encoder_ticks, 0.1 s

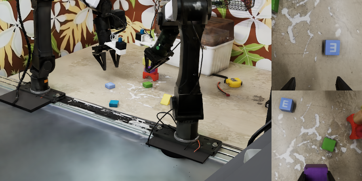R joints 40 92 62 -35 -17 -38, 250 -23 98, 10 49 -87, 99 -15 2, 28. L joints -21 93 61 -57 18 87, 244 161 71, -10 -29 -95, -96 29 1, 54. Camera -898 -725 592, 76 51 -40, 56 -83 0
2499,3097,2756,1654,1852,1618,28,1814,3109,2746,1403,2255,3033,54

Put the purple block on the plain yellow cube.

2470,3182,2902,1565,1814,1554,17,1752,3039,2677,1427,2271,2975,54
